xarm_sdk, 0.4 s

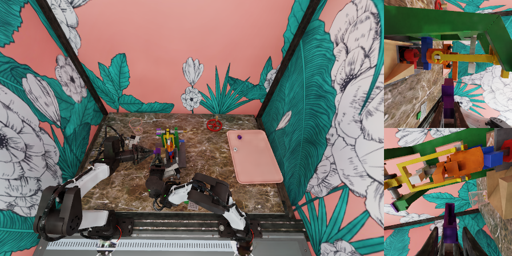R 286 103 167, 100 9 0, -2 26 -97, 30. L 307 139 176, 35 -90 -26, 5 -26 97, 13. Camera -122 -60 910, 63 -1 -78, 1 -100 2
right.set_servo_cartesian([285.9, 103.2, 166.8, -89.8, 15.0, -84.9])
right.set_gripper_position(275)
left.set_servo_cartesian([307.5, 139.3, 176.4, 104.9, -2.3, 20.5])
left.set_gripper_position(124)

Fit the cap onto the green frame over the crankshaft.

right.set_servo_cartesian([247.6, 103.2, 180.1, -90.0, 13.2, -84.3])
right.set_gripper_position(281)
left.set_servo_cartesian([337.6, 178.6, 235.7, 96.6, -2.8, 18.9])
left.set_gripper_position(0)
